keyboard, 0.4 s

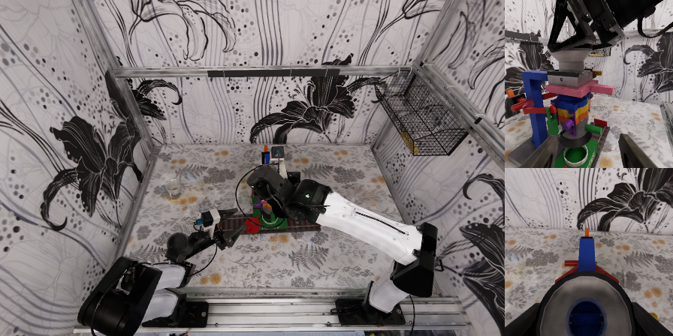R 62 576 445, -4 50 87, 100 0 4, 84. L -49 670 351, 87 -17 46, 47 0 -88, 59. Camera 897, -1 77 64, 100 1 0

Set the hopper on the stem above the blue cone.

R> x40
